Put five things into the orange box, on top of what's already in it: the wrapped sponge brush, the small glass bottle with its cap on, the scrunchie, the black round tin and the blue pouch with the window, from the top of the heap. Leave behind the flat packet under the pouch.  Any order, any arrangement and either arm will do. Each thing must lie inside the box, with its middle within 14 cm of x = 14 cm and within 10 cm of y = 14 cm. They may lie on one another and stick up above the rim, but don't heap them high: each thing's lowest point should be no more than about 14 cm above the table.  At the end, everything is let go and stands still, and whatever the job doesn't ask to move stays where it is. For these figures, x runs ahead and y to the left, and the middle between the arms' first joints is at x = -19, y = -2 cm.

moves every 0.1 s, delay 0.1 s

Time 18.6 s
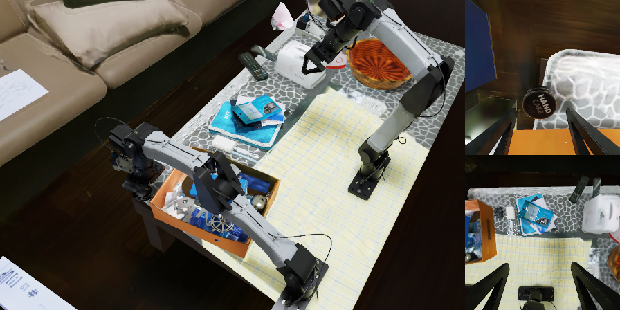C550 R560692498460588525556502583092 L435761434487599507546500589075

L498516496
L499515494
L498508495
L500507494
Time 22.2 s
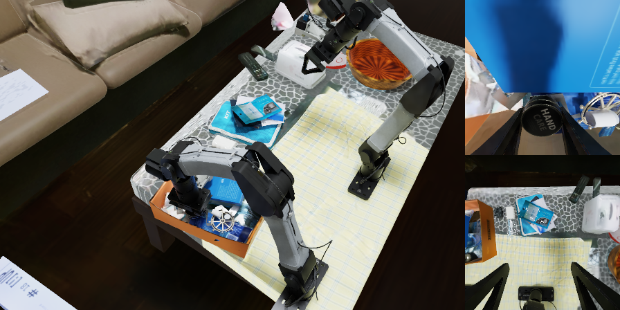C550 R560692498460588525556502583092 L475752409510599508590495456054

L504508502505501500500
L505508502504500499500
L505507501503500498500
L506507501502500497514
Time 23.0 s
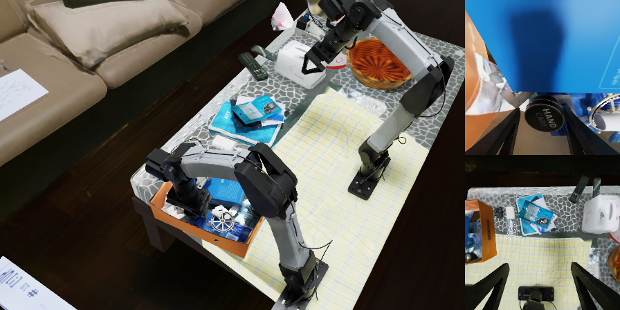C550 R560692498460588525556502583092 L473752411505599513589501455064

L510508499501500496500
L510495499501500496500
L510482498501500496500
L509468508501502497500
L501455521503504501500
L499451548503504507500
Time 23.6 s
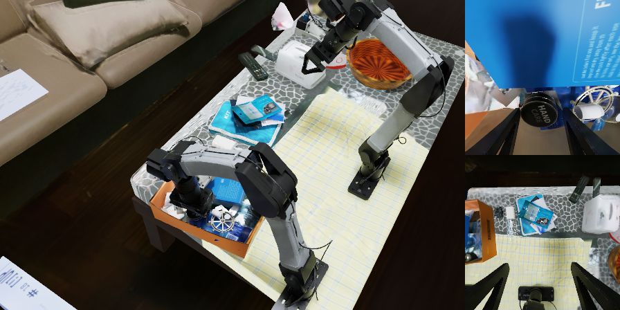C550 R560692498460588525556502583092 L477748409511599510589494455064

L505456568500505509500
L511466582498500512510
L511472584498494515510
L510480583501489517515
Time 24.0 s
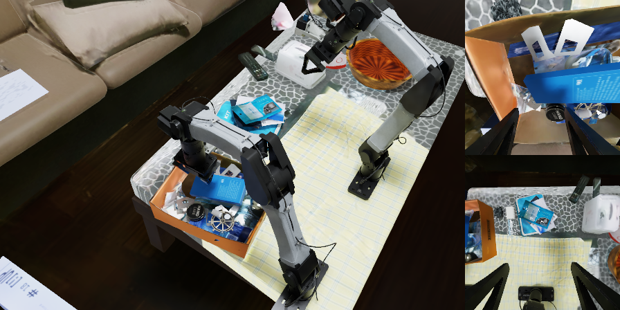C550 R560692498460588525556502583092 L479736431502600507584502446070

L508485583503485518510
L507499575504486515507
L506511568504487512500
L504523545500491506500
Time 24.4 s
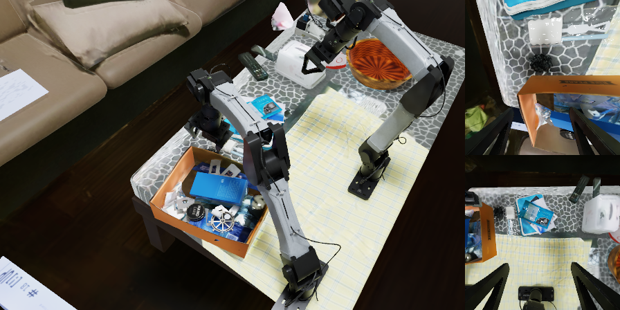C550 R560692498460588525556502583092 L483735460485598509585517451084

L501528527497493502500
L500523512497495500500
L499515508499497500500
L501507505
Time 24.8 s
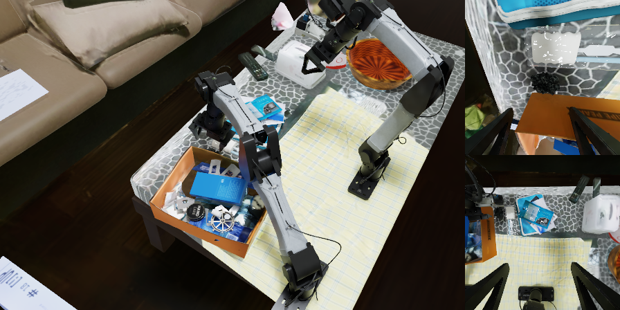C550 R560692498460588525556502583092 L484747468483599501588516454084

L502504506502499500500
L503502503
L504497503
L504497503
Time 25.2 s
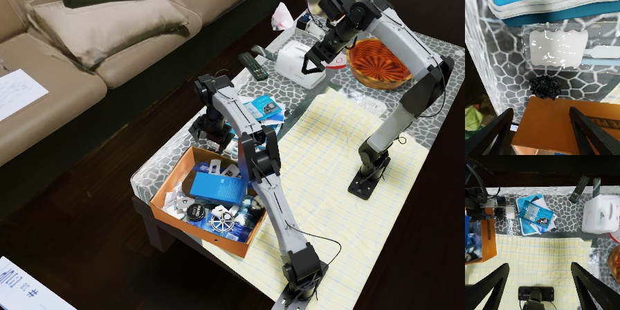C550 R560692498460588525556502583092 L483750468483599500588515454084

L503495503
L503495503
L504495503
L504495503
L503495503
L503493504
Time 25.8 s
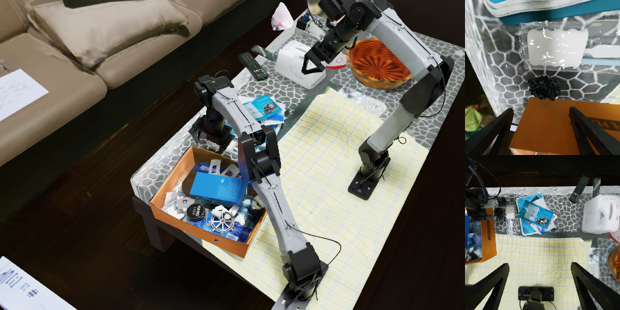C550 R560692498460588525556502583092 L483751468483599499588514454084

L503493504
L503493504
L503493504
L503493504
L503493504
L503493504
L503493504
L503493504
L503493504
L503493504
L503493504
L503493504
L503493504
L503493504
L503494504
L503493504
L502504507504500497500
L502514510505501493500
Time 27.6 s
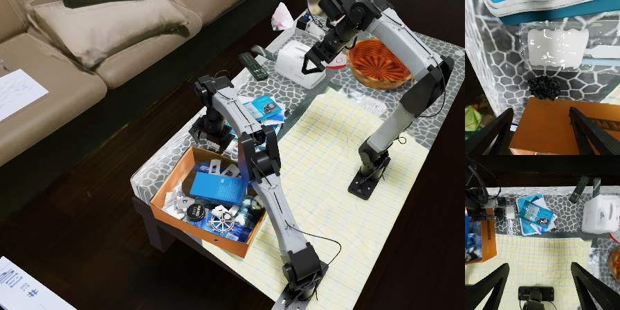C550 R560692498460588525556502583092 L483751468483599500588515455084

L503524508503501492500
L505531506502501491500
L504532502500501492500
L504528499499501493500
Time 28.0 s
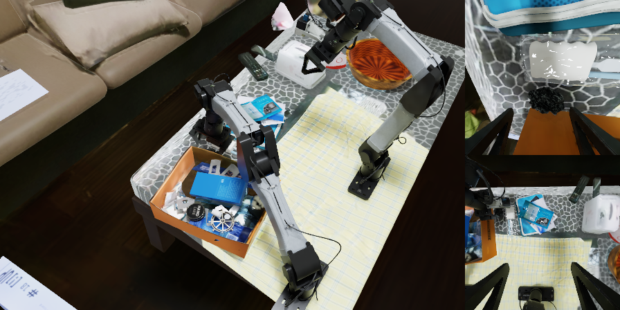C550 R560692498460588525556502583092 L484757471486599503588514455084

L502522499500501495500
L501519499501500496500
L501513498501500496500
L501505499501500496500
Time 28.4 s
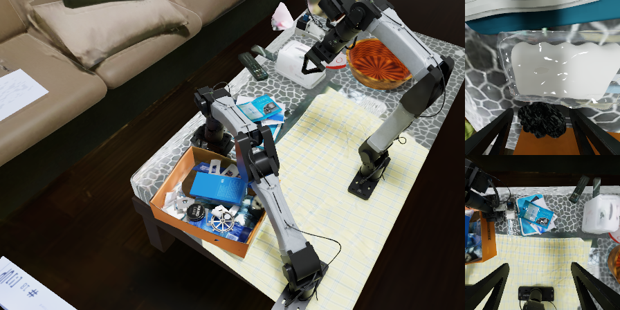C550 R560692498460588525556502583092 L484764471488599502588511455084

L501504499501500496495
L501504499501500497495
L501504499501500497494
L501504499501500497494
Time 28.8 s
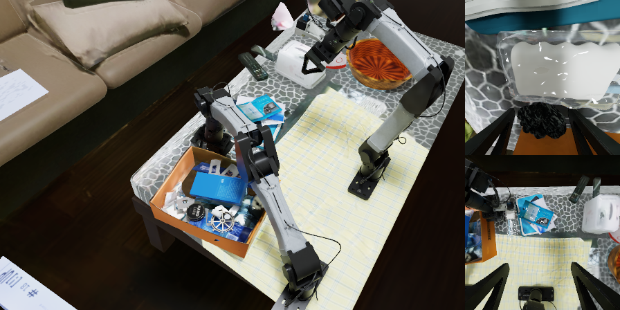C550 R560692498460588525556502583092 L484764471489599502588511455079

L501503498501500497494
L500503498501500497494
L500503498501500497494
L499503498501500498494
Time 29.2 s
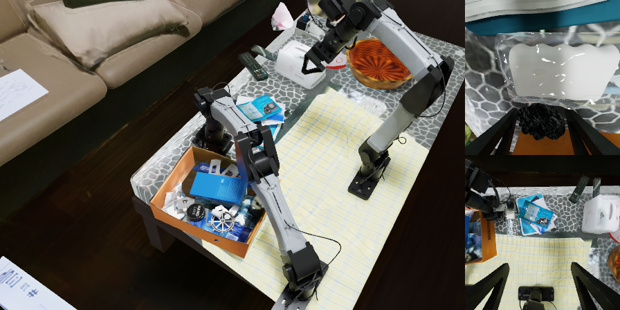C550 R560692498460588525556502583092 L485764471490599502588510454071

L499503498500500498494
L499503498500500498494
L498502499501500499494
L498502498501500499494
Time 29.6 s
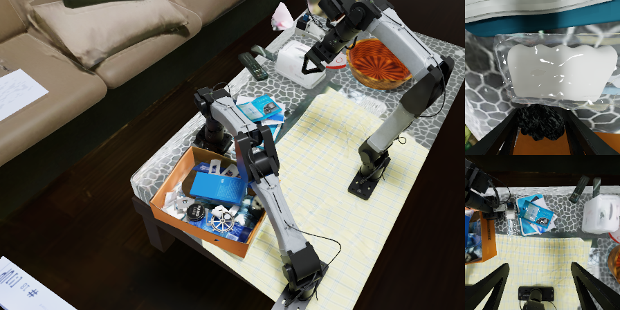C550 R560692498460588525556502583092 L485764471490599502588510454063

L498502498500500498494
L498502498500500499494
L497502499501500499494
L497502498500500499494
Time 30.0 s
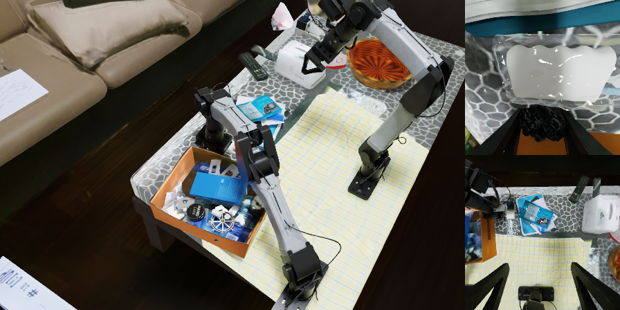C550 R560692498460588525556502583092 L485764471491600502588509454056

L498502498500500499494
L497502498500500499494
L497502498500500499494
L497501498500500499494
